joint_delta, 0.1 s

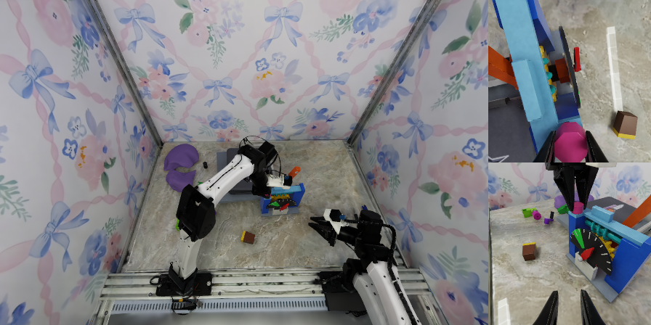R joints -8 28 12 -21 -63 -34, 179 -180 157, 49 83 -26, 86 -51 0, 23. L joints -41 117 112 -74 19 56, 297 -15 172, -8 -35 -93, -99 15 2, 28. Camera -116 85 900, 62 -1 -78, -1 -100 0

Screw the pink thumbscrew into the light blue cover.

R500500500500500500499 L504520530472511556487
